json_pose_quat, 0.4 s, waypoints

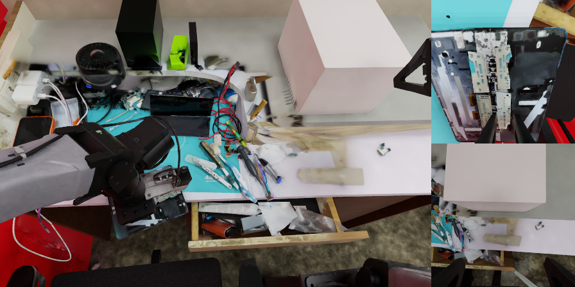R 277 -352 309, 48 1 -88, 0 -100 -1, 92. L 205 116 27, -1 0 -100, -96 -29 1, 21. Camera 62 -5 553, 47 -9 -88, -10 -99 5
{"right": {"position": [0.277, -0.352, 0.309], "rotation": [0.003, -0.968, 0.001, -0.249], "gripper": 0.092}, "left": {"position": [0.205, 0.116, 0.027], "rotation": [0.001, 0.804, -0.594, -0.004], "gripper": 0.021}}

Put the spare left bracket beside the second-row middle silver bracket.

{"right": {"position": [0.276, -0.352, 0.310]}, "left": {"position": [0.247, 0.146, 0.056], "rotation": [0.013, 0.790, -0.612, 0.011], "gripper": 0.027}}
